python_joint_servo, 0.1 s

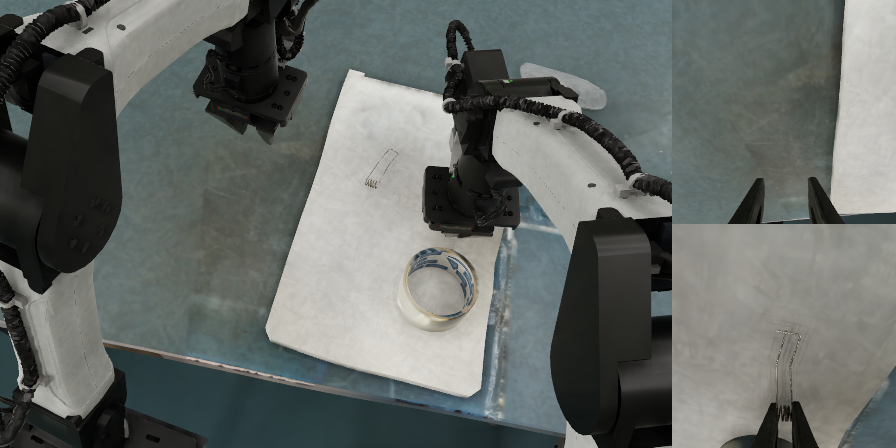R joints 26 121 90 -58 0 10, 360 -57 32, 1 0 -100, 27 -96 0, 10. L joints -6 110 90 -70 0 -4, 361 195 108, 1 0 -100, -2 -100 0, 31. Camera -2 -2 719, 42 11 -90, 33 -94 4
right.servo_j([0.450, 2.119, 1.563, -1.007, 0.001, 0.173])
right.gripper.move(0.010)
left.servo_j([-0.100, 1.914, 1.575, -1.223, 0.002, -0.072])
left.gripper.move(0.031)

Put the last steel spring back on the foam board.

right.gripper.move(0.032)
left.gripper.move(0.032)
